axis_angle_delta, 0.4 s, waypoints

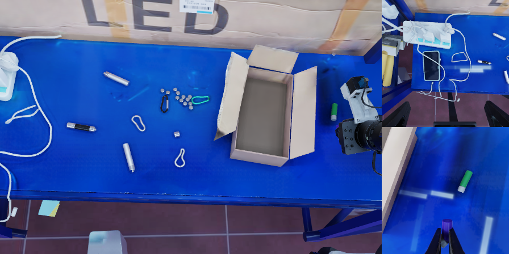R 304 -406 72, 41 10 -91, 18 -98 -3, 12. L 274 353 296, 44 0 -90, 0 -100 0, 95. Camera 0 -1 853, 37 -9 -92, -3 -100 8

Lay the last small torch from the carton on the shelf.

right position: 0.4 -1.0 -3.6; rotation: -0.37 -0.61 -0.70 3.3; gripper: 0.0
left position: 0.0 0.0 0.0
